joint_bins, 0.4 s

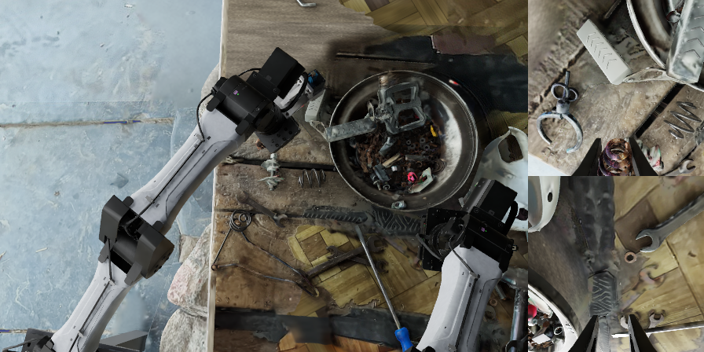R joints -22 104 75 -53 -6 64, 341 -348 74, 15 4 -99, -99 -7 -16, 28. L joints -27 150 148 -72 9 13, 489 -53 78, 17 -27 -95, -68 -73 8, 27. Camera 186 -79 1068, 20 4 -98, 19 -98 0

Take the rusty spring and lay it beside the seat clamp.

124 151 145 121 138 151 73 124 132 113 142 116 132 0
